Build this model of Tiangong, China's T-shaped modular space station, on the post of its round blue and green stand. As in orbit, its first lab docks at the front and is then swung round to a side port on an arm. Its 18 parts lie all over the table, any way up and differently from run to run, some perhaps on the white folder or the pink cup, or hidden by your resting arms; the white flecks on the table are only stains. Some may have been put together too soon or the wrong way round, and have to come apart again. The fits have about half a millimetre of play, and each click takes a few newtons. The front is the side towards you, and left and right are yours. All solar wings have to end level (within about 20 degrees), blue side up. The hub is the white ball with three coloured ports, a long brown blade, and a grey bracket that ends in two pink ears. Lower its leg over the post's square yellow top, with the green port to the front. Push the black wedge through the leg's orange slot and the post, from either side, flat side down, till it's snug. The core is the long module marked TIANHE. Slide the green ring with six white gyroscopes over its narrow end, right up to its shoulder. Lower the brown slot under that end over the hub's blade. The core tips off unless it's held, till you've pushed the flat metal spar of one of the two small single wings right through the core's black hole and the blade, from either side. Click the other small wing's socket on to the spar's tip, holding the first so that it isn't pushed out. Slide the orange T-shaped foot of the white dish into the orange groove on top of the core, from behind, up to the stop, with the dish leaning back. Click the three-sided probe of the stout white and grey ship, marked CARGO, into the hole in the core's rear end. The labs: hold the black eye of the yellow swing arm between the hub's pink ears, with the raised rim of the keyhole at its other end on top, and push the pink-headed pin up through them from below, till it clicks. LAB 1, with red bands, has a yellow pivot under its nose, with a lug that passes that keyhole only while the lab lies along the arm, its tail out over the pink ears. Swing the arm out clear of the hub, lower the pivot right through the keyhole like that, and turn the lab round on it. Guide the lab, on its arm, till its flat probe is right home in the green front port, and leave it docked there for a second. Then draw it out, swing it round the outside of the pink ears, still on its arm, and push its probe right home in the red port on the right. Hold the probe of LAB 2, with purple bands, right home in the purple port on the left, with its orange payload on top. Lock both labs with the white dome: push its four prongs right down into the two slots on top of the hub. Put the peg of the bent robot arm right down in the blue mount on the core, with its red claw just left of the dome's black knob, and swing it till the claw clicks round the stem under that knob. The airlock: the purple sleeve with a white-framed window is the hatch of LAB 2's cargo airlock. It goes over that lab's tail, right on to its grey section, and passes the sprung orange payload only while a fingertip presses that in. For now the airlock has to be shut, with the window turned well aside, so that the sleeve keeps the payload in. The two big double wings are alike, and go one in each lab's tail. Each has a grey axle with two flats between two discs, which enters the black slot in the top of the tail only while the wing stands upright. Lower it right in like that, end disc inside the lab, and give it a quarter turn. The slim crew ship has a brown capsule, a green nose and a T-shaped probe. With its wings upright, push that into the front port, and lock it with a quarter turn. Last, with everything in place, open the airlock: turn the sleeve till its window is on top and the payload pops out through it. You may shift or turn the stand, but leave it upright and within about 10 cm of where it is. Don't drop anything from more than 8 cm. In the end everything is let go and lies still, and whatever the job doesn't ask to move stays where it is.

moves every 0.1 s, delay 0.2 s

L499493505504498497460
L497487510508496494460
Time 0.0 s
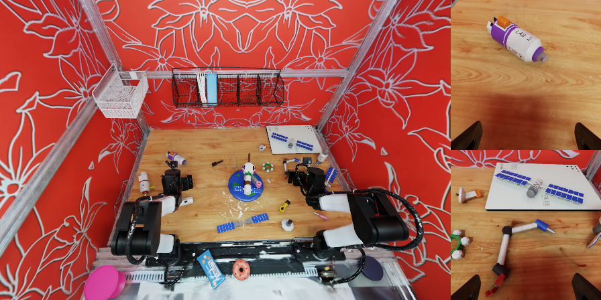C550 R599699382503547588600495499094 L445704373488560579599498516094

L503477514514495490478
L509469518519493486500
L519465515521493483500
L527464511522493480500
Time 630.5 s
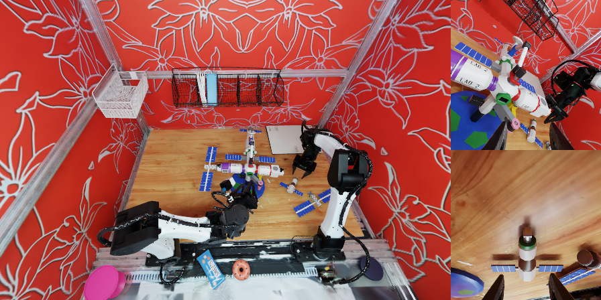C550 R598703375485596478583500444046 L527662342534507594570432480043

R498520499
R498518500
R498514501
R499513500
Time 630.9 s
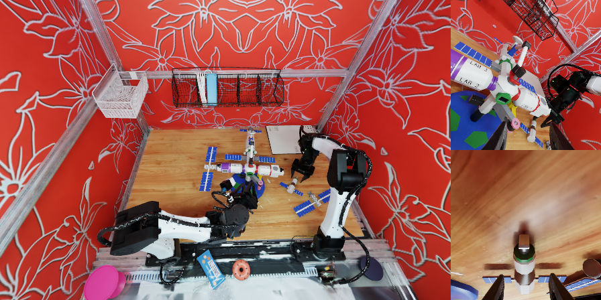C550 R597709373485596476583499445046 L527662341534507594571432480043

R499513500
R499514498
R498515498
R498514498
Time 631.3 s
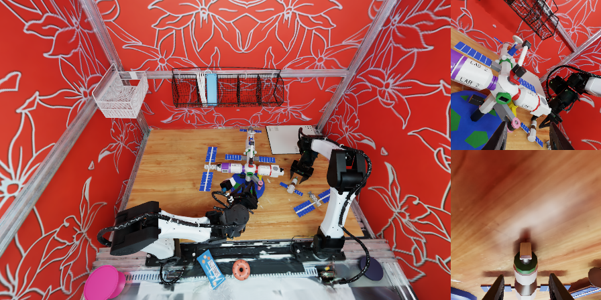C550 R597711373485596477583500445046 L527662341534507594571432480043

R498511499
R499507500
R500506500
R500505499
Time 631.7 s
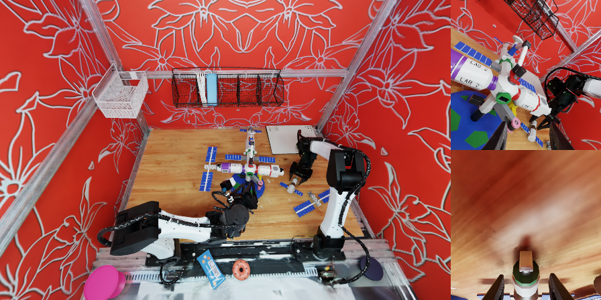C550 R597714373485596477583500445046 L527662341534507594571432480043

R500504499
R500502499
hold
hold
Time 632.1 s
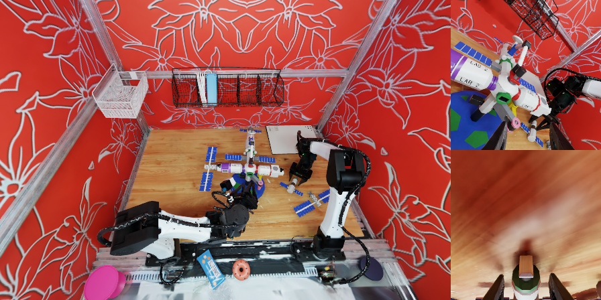C550 R596715372485596478583500445046 L527662341534507594571432480043

R500500500499500501460
R500500500499500501460
R500500500499500501475
R501499500499500500478
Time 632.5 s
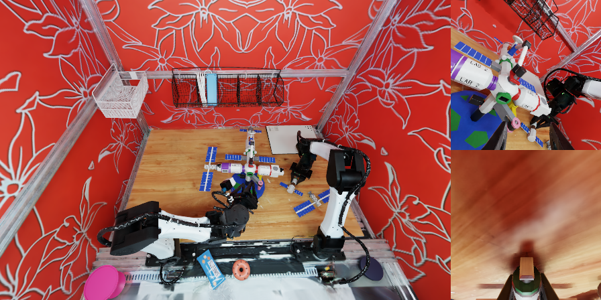C550 R596715372485596478583501445025 L527662341534507594571432480043

R500500500499500500478
R501499500500500500478
hold
hold
hold
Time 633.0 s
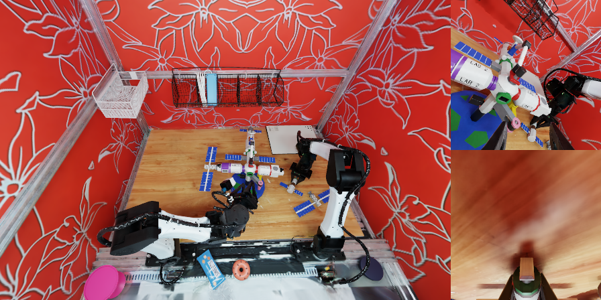C550 R596715372485596478583500445024 L527662341534507594571432480043

hold
R500494499 L512505494499500497500
R500488499 L525509487499501494500
R499484498 L533511483499501491500
R499476495501500502490 L532509482499500487500
R497468491503500503490 L530504483498498484500
R497463489505500504490 L528501484498497483500
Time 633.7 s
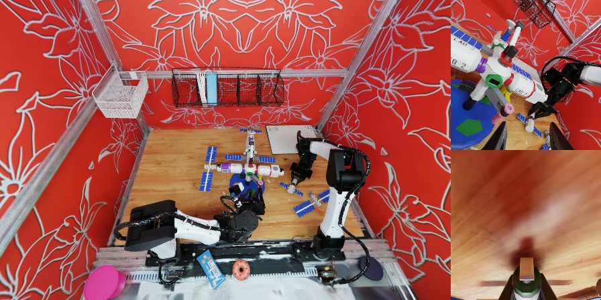C550 R596714372484596476583500444024 L536667337538509592571433477043

R491457482508498506490 L529503484498497483500
R487457474508497508490 L528507483498497484500
R484461468507496509490 L527509483498497484500
R480463469508496511490 L515504489498497487500
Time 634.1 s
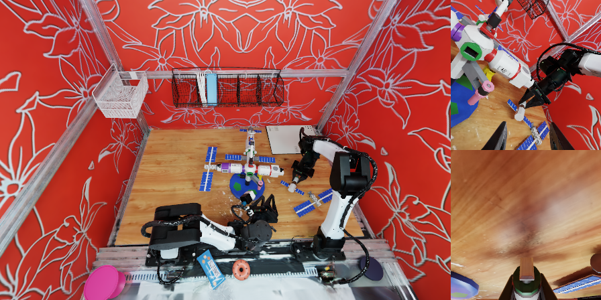C550 R594706369481596480583505445024 L548670331539506592563426477043

R477464471509495512490 L504498497498497490500
R475465472509495513490 L495494502498497492500
R470465474510494514490 L495494503499497494500
R466466475510494515490 L495495502499498495500
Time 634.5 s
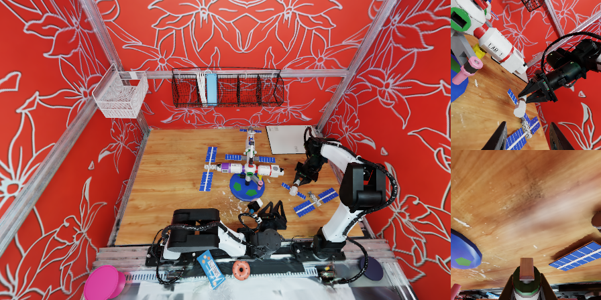C550 R590696360472595486583517447024 L555674327540503592558422478043

R465468477510494515490 L496495502499498495500
R461469481510493516490 L496496501499498496500
R460471484510493516490 L497497501
R460473487509493516490 L498498501
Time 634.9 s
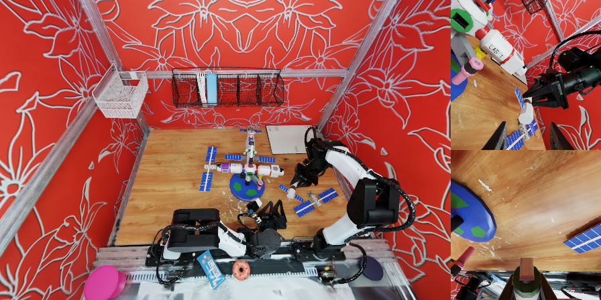C550 R582687353460591492582532453024 L555673328539503592556420479043

R471480491507496512490 L499498501
R474482495506497511490
R477485497506498510490
R476485499506498510490
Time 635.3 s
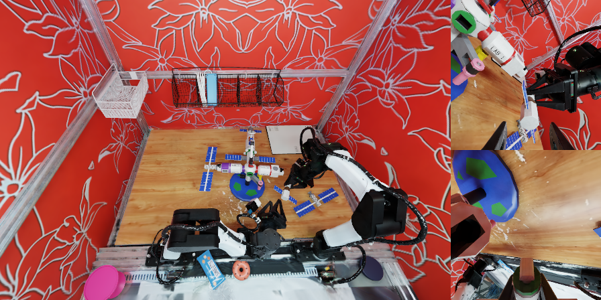C550 R572680348450586493581544461024 L554673328538502593554418480043

R478486500507498509490
R481486501507498508490
R484487501507498508490
R485487501507499507490
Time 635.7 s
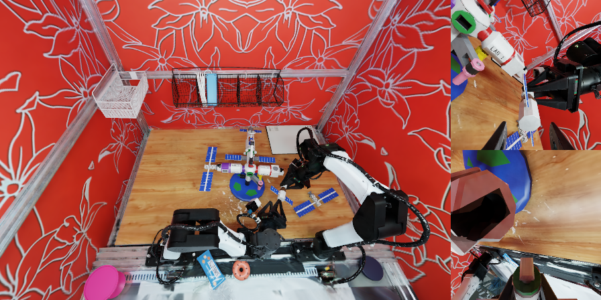C550 R567678347445583492579548463024 L554672328538502593554418480043

R486488502507499507490
R485488501507498507490
R487489501507499507490
R490490501507499506490
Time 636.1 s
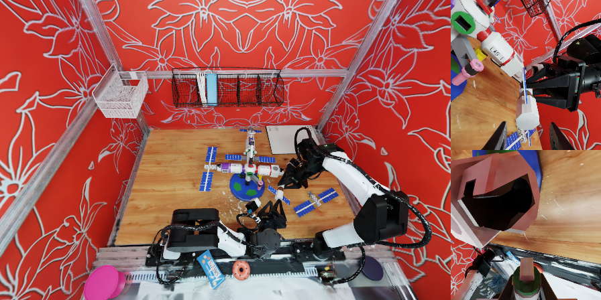C550 R563677346442581492578552464024 L554672328538502593554418480043

R492490502506499505490
R493491502506499504490
R494491502506499504490
R494491503506499504490
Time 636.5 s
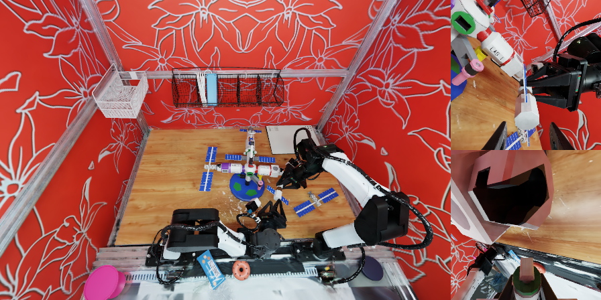C550 R562676346441580493577554465024 L554672328538502593554418480043

R494492503506499504490
R495492502505500503490
R496495501504500502490
R498498501
hold
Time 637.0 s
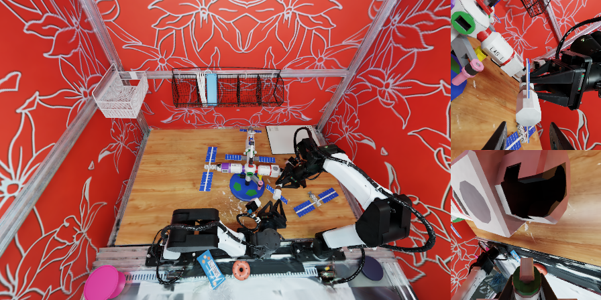C550 R561674347439579496576557468024 L554672328538502593554418480043

hold
hold
hold
hold
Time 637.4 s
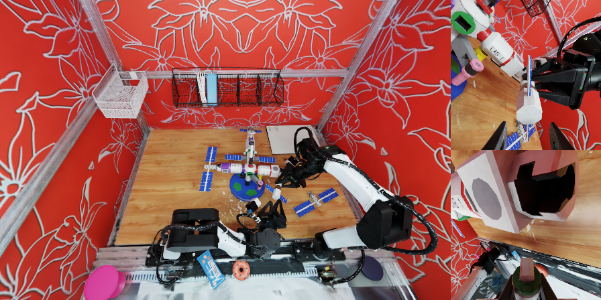C550 R560674347438578497575558468024 L554672328538502593554418480043

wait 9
L502500507
L505499515499499501500
L508499523
L511497527
L511498521
L511501516
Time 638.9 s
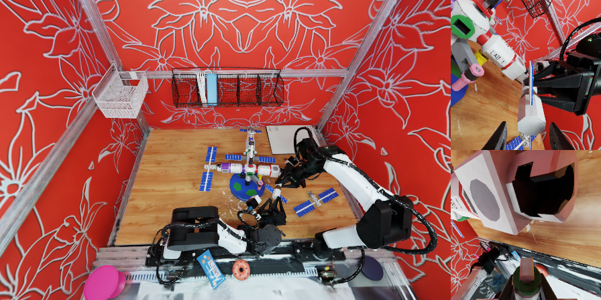C550 R560674347438578497575558468024 L554672332536503593556419481043

L511505513499501500500
L511506513
L510507511
L509509510
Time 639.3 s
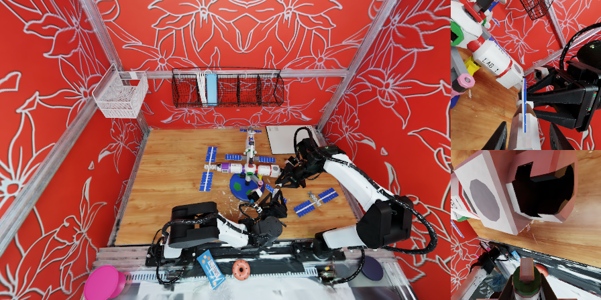C550 R560674347438578497575558468024 L556670337536503593555419481043

L509509510
L509508512
L509508513
L508508510
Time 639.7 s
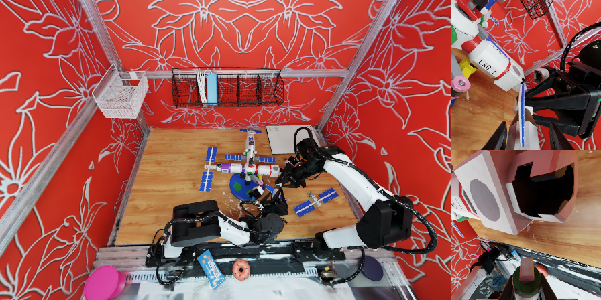C550 R560674347438578497575558468024 L557670339536503593555419481043

L507508507
L506508505
L506507504
L505507504
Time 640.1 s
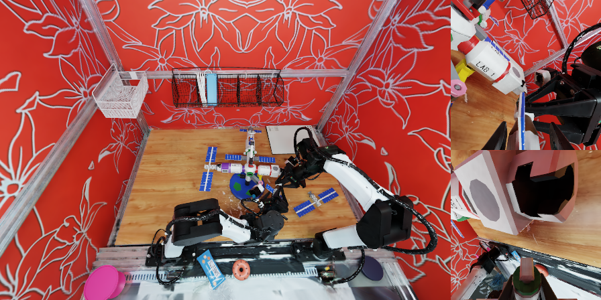C550 R560674347438578497575558468024 L558670341536503593555419481043

L504506504
L502504503
hold
hold
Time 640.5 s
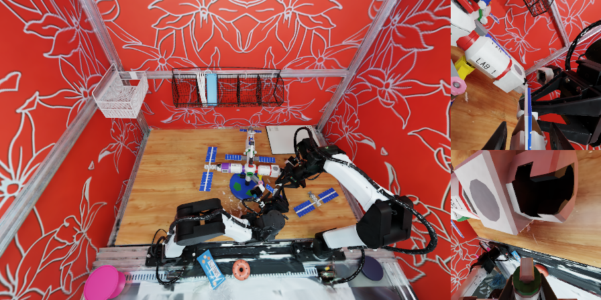C550 R560674347438578497575558468024 L559672342536504593556419482043

hold
hold
L500499500500500500460
L500499500500500500460
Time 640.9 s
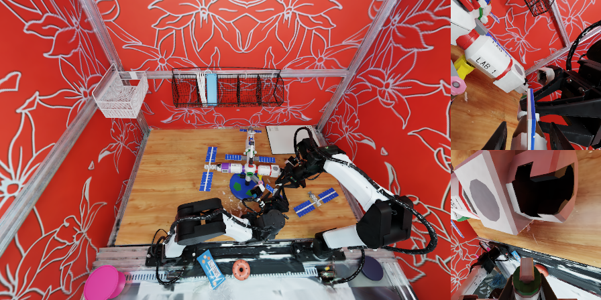C550 R560674347438578497575558468024 L559672342536504593555419482043

L500499500500500500474
L500499500500500500473
L500499500500500500473
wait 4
R501500499500500500514
R501500500500500500514
R500500500500500500513
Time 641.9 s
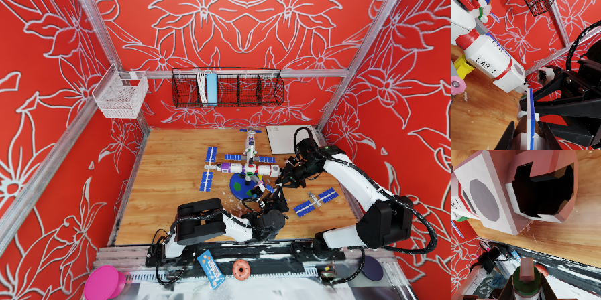C550 R560674347438578497575558468024 L559672342536504593555419482027

R500500500
hold
hold
hold
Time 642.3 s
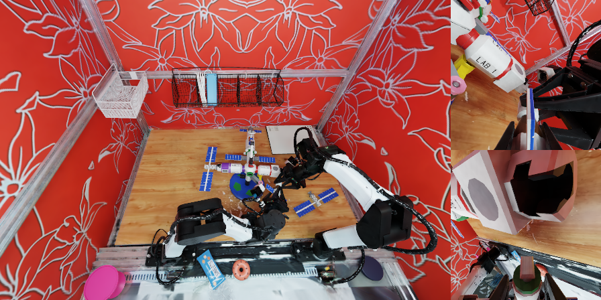C550 R560674347438578496575558468037 L559672342536504593556419482027

hold
R505495501 L495499490502498504490
R509490501 L490499481504497509490
R514483501 L482499474506495517490
R518476503 L474500469508493522490
R519476504503498501500 L466501473509492526490
R520480501504496502500 L462500480510490528490
